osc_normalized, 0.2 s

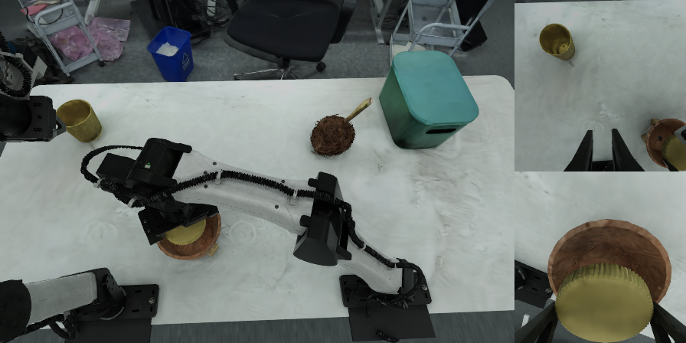R 138 134 131, 1 6 -100, 44 -90 -5, 91. L 274 343 295, 45 -3 -89, -3 -100 2, 19. Camera -59 -8 728, 46 -3 -89, -4 -100 1

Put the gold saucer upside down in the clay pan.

[0.000, -0.001, 0.003, 0.000, 0.004, 0.006, -0.78, 0.000, 0.000, 0.000, 0.000, 0.000, 0.000, 0.57]
